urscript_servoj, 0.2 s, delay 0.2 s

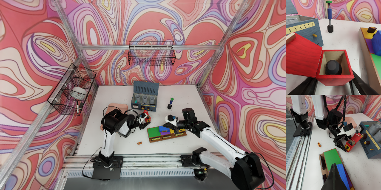R joints 22 59 33 -21 -48 -38, 193 -92 159, 15 87 -47, 98 -18 -1, 0. L joints -31 120 27 72 29 11, 307 24 26, 46 -84 -31, -88 -48 -1, 61. Camera -121 64 886, 64 -1 -77, -1 -100 0
servoj([0.3824, 1.0237, 0.5695, -0.3586, -0.8427, -0.6656]) # right
rq_move(255) # right
servoj([-0.5386, 2.0862, 0.4766, 1.2616, 0.5098, 0.1858]) # left
rq_move(84) # left

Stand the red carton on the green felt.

servoj([-0.5421, 2.0904, 0.4788, 1.2625, 0.5045, 0.1838]) # left
rq_move(195) # left
